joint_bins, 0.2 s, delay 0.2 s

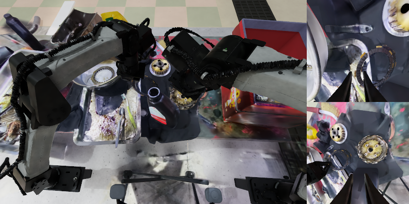R joints 52 117 106 -59 13 85, 319 -50 156, 39 13 -91, -50 -80 -33, 25. L joints -36 138 126 -77 -7 -31, 395 140 75, 10 9 -99, -8 -99 -10, 26. Camera 61 19 572, 42 5 -91, 5 -100 -3

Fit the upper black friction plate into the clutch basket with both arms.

128 128 128 128 128 128 68 128 127 126 129 128 128 67
